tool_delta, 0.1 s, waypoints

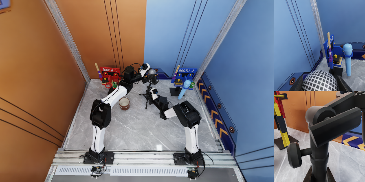R 99 779 598, -54 5 84, 84 0 54, 19. L 106 554 622, 91 -2 42, 42 22 -88, 52. Camera 892, 0 78 63, 100 1 0

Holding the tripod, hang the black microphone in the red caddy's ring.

R496499499501497500481 L575501479501498503459
